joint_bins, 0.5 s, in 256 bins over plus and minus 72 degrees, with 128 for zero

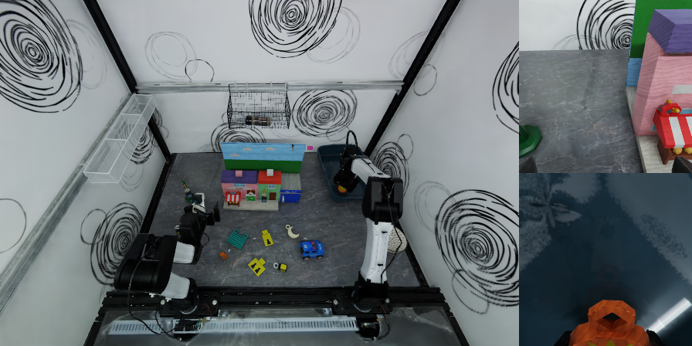R joints -5 133 106 -51 9 37, 489 -368 31, 19 -18 -97, -68 -73 0, 47. L joints -3 85 9 62 1 0, 350 278 110, 97 -8 -24, -8 -100 1, 89. Camera -128 55 890, 64 0 -77, -1 -100 0

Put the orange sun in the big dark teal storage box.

128 128 128 128 128 128 5 128 128 128 128 128 128 255
